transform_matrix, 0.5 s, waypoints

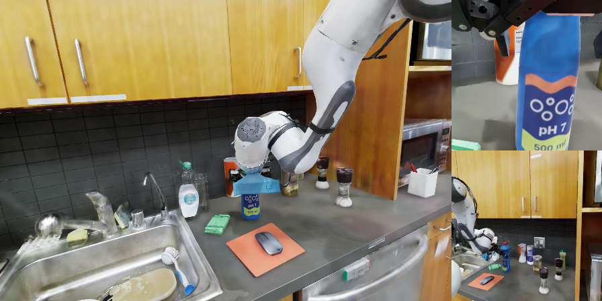R 663 203 145, 67 -32 -67, -43 -90 0, 87. Camera -21 575 441, 90 -38 -21, -40 -91 -8
matrix: 0.609 -0.429 0.667 0.663 -0.288 -0.903 -0.318 0.203 0.739 0.002 -0.674 0.145; gripper: 0.087

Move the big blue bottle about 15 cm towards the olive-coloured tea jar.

matrix: 0.622 -0.415 0.664 0.665 -0.278 -0.910 -0.308 0.205 0.732 0.006 -0.681 0.147
